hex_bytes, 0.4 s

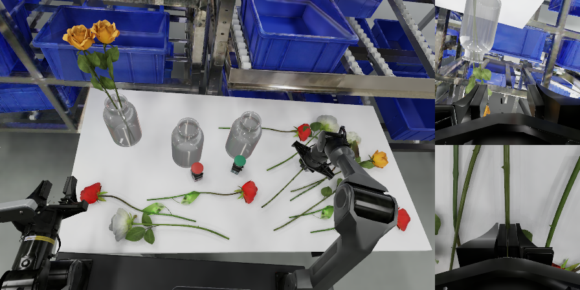R 420 803 368, 11 99 11, -68 0 73, 1. L -299 634 208, -8 24 97, -97 22 -13, 47. Camera 845, 11 88 47, 99 -13 0

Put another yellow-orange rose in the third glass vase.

62A9F83535C253182CFFF8008008008008008006FF
